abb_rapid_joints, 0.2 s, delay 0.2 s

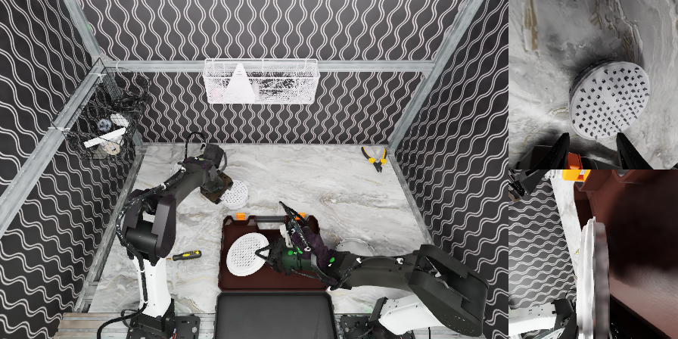R joints 54 83 27 26 -16 84, 187 27 93, 27 84 -48, -21 -43 -88, 21. L joints -16 113 86 -44 9 -67, 424 159 79, 27 -23 -93, 71 -61 36, 49. Camera -123 48 879, 64 0 -77, 0 -100 0
T_ROB_R: MoveAbsJ [54.0,82.8,26.9,26.0,-15.5,84.2], vmax, fine, tool0;
T_ROB_R: g_MoveTo 21.0;
T_ROB_L: MoveAbsJ [-15.8,112.9,86.3,-44.0,9.0,-66.8], vmax, fine, tool0;
T_ROB_L: g_MoveTo 49.1;

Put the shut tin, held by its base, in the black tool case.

T_ROB_R: MoveAbsJ [55.7,84.1,23.4,39.3,-8.5,86.6], vmax, fine, tool0;
T_ROB_R: g_MoveTo 10.5;
T_ROB_L: g_MoveTo 48.0;
